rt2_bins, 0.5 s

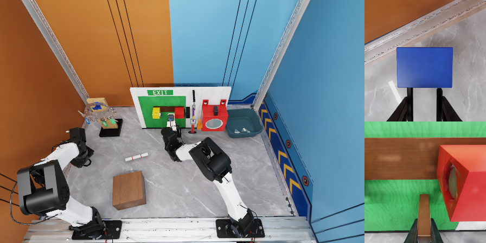R 511 -10 119, 99 -3 -16, -3 -100 0, 14. L 306 458 70, 20 41 -89, 90 -45 0, 43. Camera -123 -69 888, 64 0 -77, -1 -100 -1

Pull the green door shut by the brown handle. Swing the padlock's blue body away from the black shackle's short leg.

0 127 129 127 127 129 128 134 129 114 133 129 128 85 157
